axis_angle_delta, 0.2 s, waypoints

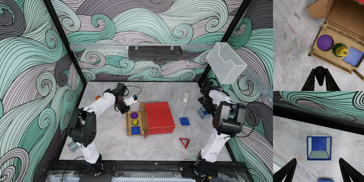R 383 -452 97, 8 -34 -94, -98 -21 -1, 87. L 351 146 120, 21 -24 -95, -84 -54 -5, 21. Camera -122 68 884, 65 1 -76, 1 -100 0

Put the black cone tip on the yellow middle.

right position: -0.2 0.0 -0.2; rotation: 0.33 0.89 -0.32 0.4; gripper: 8.8
left position: -2.3 -4.0 0.6; rotation: -0.20 -0.15 -0.97 17.3; gripper: 1.6
